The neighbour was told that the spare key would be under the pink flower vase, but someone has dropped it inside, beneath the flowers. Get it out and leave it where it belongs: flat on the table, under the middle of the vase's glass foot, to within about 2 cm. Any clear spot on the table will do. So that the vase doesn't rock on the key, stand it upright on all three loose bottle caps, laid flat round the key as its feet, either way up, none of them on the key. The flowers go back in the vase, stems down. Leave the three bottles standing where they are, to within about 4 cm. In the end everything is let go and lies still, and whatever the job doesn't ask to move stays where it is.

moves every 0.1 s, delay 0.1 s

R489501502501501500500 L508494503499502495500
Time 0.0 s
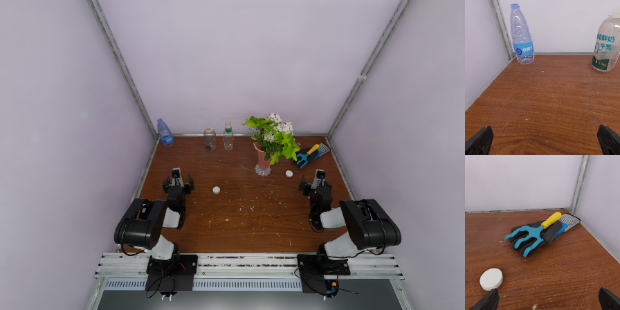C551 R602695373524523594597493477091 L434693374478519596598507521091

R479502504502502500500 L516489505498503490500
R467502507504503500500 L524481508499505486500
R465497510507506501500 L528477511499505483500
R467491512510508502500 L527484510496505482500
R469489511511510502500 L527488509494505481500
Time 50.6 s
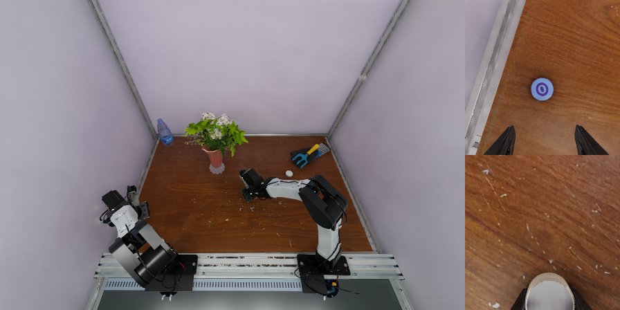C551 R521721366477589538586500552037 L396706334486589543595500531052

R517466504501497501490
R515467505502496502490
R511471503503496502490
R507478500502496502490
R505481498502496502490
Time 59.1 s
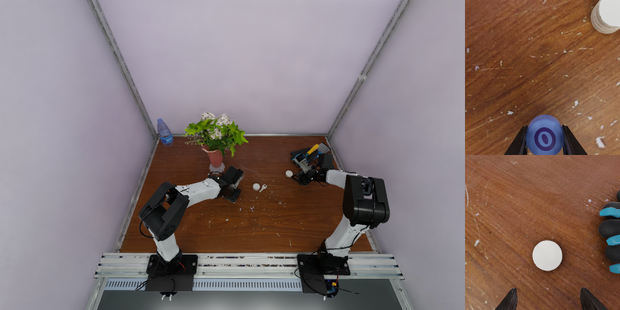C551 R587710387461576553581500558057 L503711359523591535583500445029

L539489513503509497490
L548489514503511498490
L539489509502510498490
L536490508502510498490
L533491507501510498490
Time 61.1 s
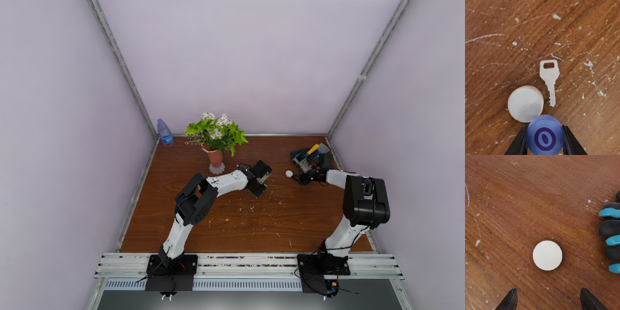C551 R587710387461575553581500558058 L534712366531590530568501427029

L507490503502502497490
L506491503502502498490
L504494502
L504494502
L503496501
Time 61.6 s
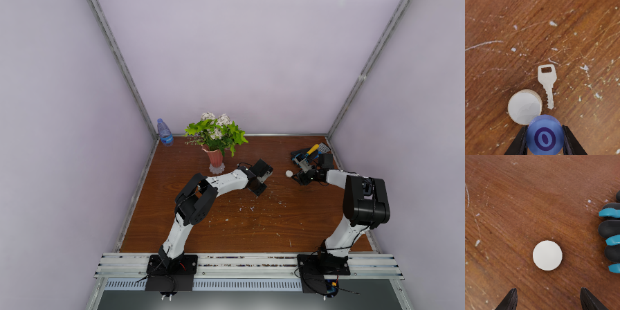C551 R587710387462575553581500558058 L535710367533589530567501425029

hold
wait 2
L506501505
L512503511
L521508518
L524515521
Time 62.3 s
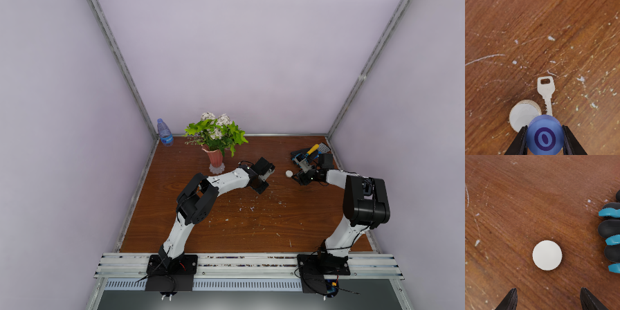C551 R587710387462576553581500558058 L539709370535588532566501425029

L524519521498500502490
L523519520497500502490
R497507505 L518518516497500503490
R493515511 L515518513497499503490
R488524519 L505520504497499503490
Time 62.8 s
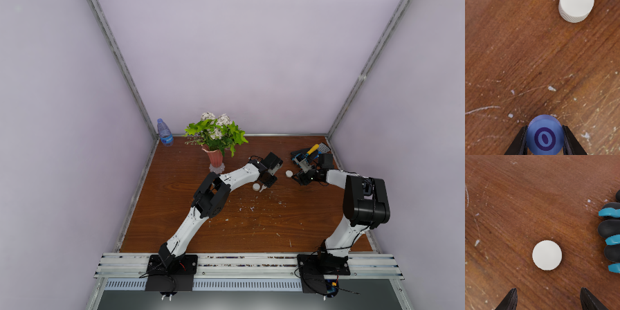C551 R587710387462575553581500558058 L551712380536587533566501425029

R485533525 L498522499497499503490
R488529524 L494523495497499503490
R493520522 L495525496497499503490
R496511520504502501500 L495523496497499503490
R497510519504502501500 L496520497498499502490
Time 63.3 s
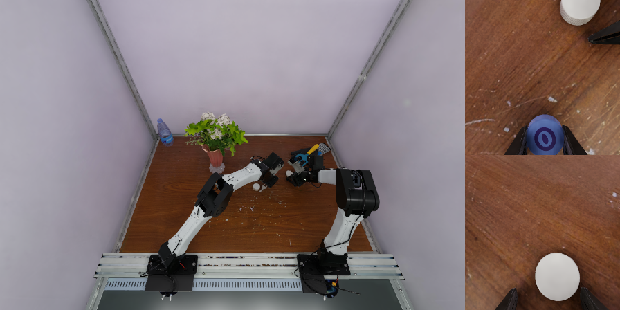C551 R583720391461577551581501559058 L552716381535588532566501425029

R497510514 L496516498
R497509510 L497514498
R498509506 L497513498498499502514
R498509505 L497512498498499502513
R498509505 L496512498498499502509
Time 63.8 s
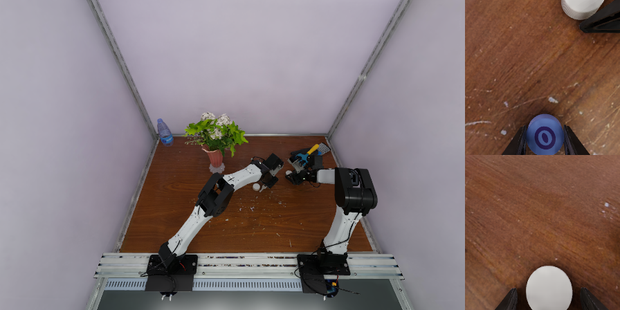C551 R582720394462575554581500558058 L552718381535588531566501425037

R498509505 L497509498
R498509503 L498505499
R499509499 L499502500
R499509496497500499470
R500509495496500499470
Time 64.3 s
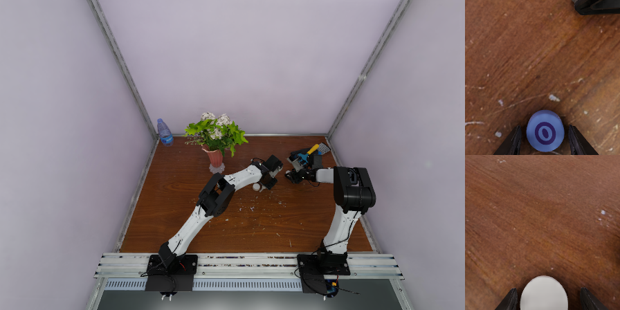C551 R582720396461573555581500558051 L551720380534589530566501425041

R501509496497500499484
R503509495496500499490
R502508494496500499490
R502508494496500499490
R502508493496500499490 L500489500
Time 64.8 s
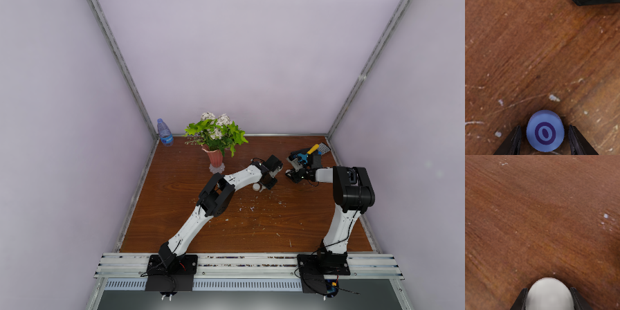C551 R581720397460573556581500559038 L551720380534589530566500425041

R502508493496500499490 L500479500
R502496493496500499490 L500458500
R502484494497500499490 L501437501
R501469494 L494437499502500497500
R500454495 L484448493503501497500
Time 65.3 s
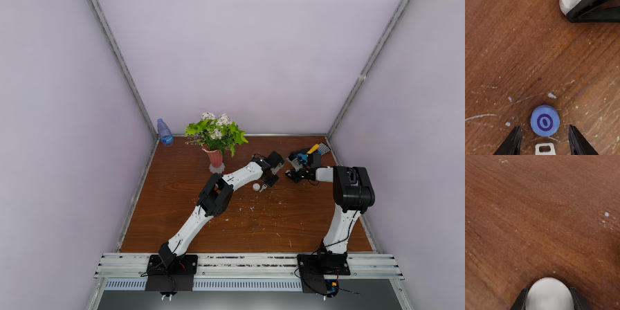C551 R581720397461575553581500559038 L552712381534589530566500425041

R498441497 L474460487502501497500
R492438500505500501490 L469464487505502494512
R487438501509500502490 L468464491509502489512
R482445497510501502490 L465466495512502486507
R485454500509501503490 L479465504512502486500
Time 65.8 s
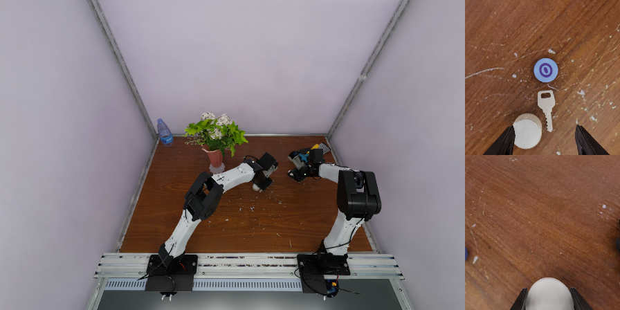C551 R581712391464581547582503558038 L539708372533590528566499425053

R482465493509502503490 L483465506514503485509
R479474488509502504490 L482466504514503485509
R474477482509502504490 L470471495513504486505
R478470495512502504490 L479468501512503487500
R479466500514503504490 L481467503514503486508
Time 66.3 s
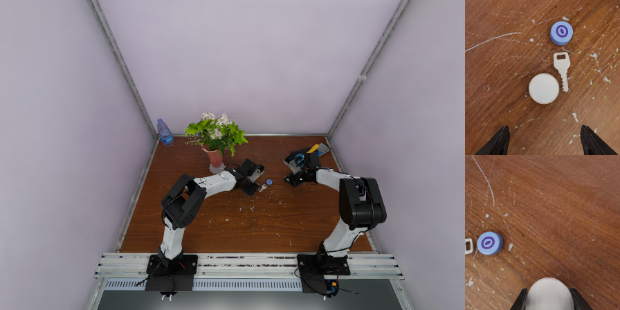C551 R574712381465583543582505557038 L525708367541585533566497425062

R478467500515504504490 L480469501514504485508
R473471492514504504490 L470473494514504486505
R477470498514503505490 L478472500512504488500
R478470499514504505490 L480470502514504487508
R477470499515505506490 L479471500515505487508
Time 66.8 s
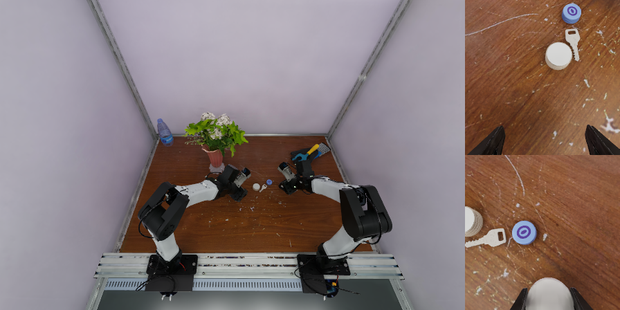C551 R566712372467584544583503556038 L512706363549578539566496425072

R472472492514504506490 L468476494514505487500
R476470499514503506490 L479475498512504489500
R476470499514504507490 L481474504514505488507
R473472496514505507490 L478475506516506486507
R470474492513505507490 L472478504515505487500
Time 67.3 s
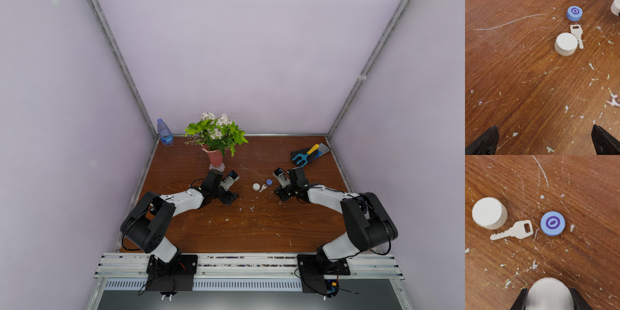C551 R559714364470583546584500554038 L500706360558569544565494424083

R471474494512505508490 L470478510516506486500
R476472500513506509490 L474474516519508484500
R481472505513506509490 L479474517519508486500
R485471509512504510490 L481478521519508486506
R488470514512504510490 L483481525519509486506
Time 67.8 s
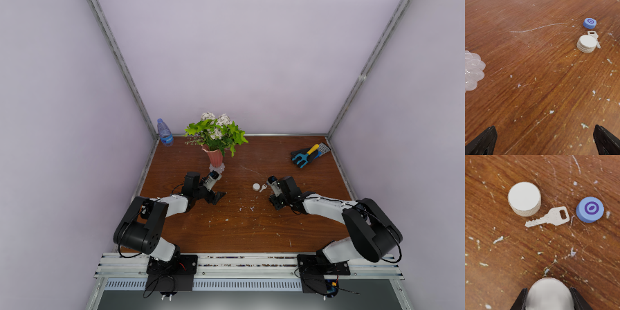C551 R552715355473584548585498553038 L484705364566555551565493424086

R490469516512503510490 L482483526518509486500
R489470515512502510490 L483482530518508487500
R488470514511501510490 L487476536520509486500
R488470514511500510490 L487473543522508486500
R489473513510500509490 L491472534520507490500
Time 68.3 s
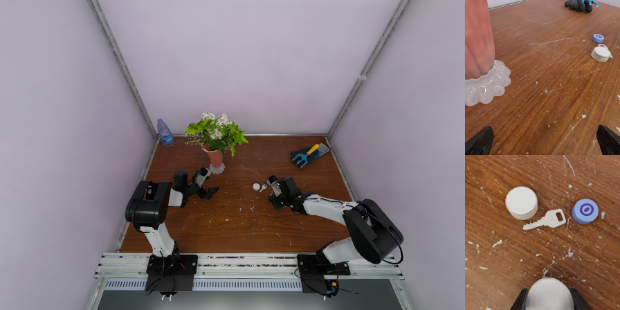C551 R552713356473582551587498550038 L475708375575539554562489422090

R491481510508499506490 L490473531519507490500
R494490506504499504490 L490474530518506490500
R497497502 L487479532516505490500
L487481527514504491500
L490479521513504492500
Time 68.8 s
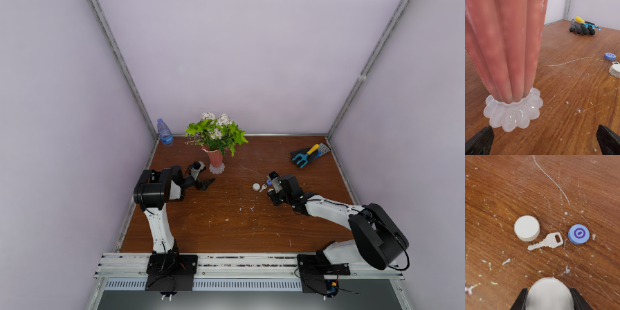C551 R549707360468576557587499550038 L471707388580522556558493419090

L492479518512504494500
L493481515510504495500
L493483513509503496500
L493485511508502497500
L493487510507502497500
